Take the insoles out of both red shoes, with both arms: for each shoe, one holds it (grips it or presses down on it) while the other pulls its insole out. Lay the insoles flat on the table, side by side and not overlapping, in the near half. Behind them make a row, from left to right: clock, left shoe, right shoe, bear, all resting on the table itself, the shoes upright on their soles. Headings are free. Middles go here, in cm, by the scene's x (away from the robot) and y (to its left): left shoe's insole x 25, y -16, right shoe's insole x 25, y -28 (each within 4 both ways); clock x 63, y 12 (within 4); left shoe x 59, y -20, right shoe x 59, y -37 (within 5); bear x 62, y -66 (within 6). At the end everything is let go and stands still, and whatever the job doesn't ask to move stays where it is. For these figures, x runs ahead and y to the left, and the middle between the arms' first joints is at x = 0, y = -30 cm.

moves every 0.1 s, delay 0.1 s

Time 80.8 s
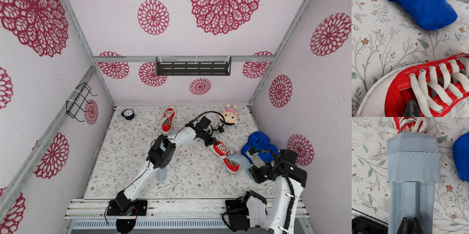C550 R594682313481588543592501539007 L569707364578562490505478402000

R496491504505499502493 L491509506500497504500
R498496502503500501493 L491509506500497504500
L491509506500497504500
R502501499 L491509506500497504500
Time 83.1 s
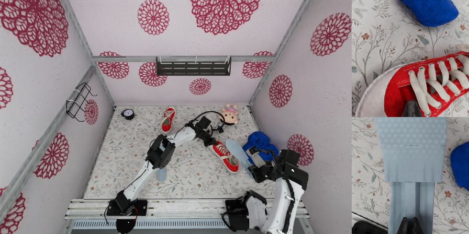C550 R593680314480586546592500540007 L565707362574566492509477403010

L487428516509495491506
L498429517511498487509
L492424516511497487506
L494425514511497487500
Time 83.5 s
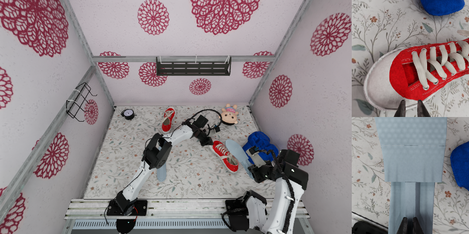C550 R593680314480586546592500540007 L559706363571570494515476404014

L497423515512498486500
L505423517513499484500
L507429514512500484500
L495425515512497486500
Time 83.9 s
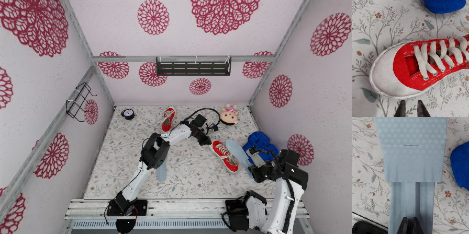C550 R593680314480586546592500540007 L556704363570571496518477404014

L495425515512497486500
L498426515512498486500
L491429516512496488500
L492440512510497489500
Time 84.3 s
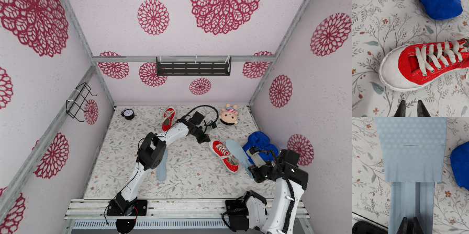C550 R593680314480586546592500540007 L553697365572570500520479404014

R491502501500501500493 L480438512510494491512
R482503502499502500493 L473433515511492492512
R476504504500504500493 L466430516511491493506
R487501505501507499493 L477434515511493492500
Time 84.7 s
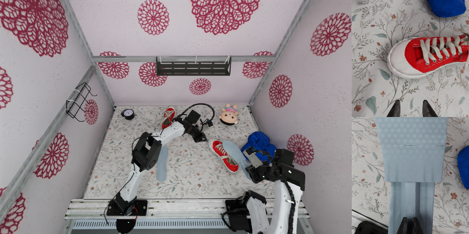C550 R586681313477587544590502544007 L544693366569572505528480406026

R499500507501510499493 L488442512510496491500
R493501509501512499493 L484450509509495493512
R477503510502510498493 L473452508509493495512
R465505511502510498493 L461447511509490496507
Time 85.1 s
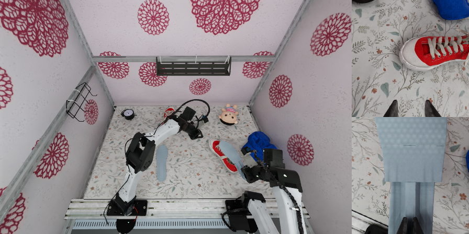C550 R580683312478588541590503543007 L537690367567574509534481408037

R479501514504516499493 L471442513511492494500
R483500519506522500493 L471443514512492493513
R479502522506523500493 L469451511511492495513
R466505520505518500493 L461456510510490496507
